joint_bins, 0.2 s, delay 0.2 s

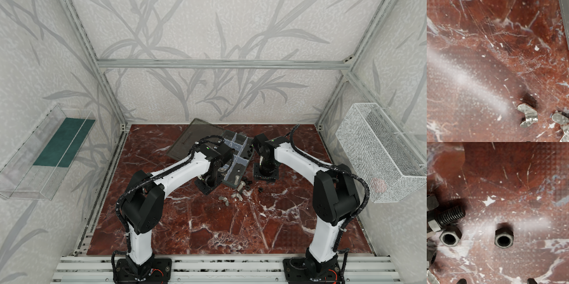R joints 24 109 84 -65 0 32, 325 -160 80, 1 0 -100, -14 -99 0, 40. L joints -42 108 88 -68 -2 -84, 271 68 105, 4 0 -100, 68 -74 2, 38. Camera -117 51 886, 63 0 -77, 0 -100 0

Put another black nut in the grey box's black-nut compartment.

128 128 128 128 128 127 113 128 128 128 128 128 128 106
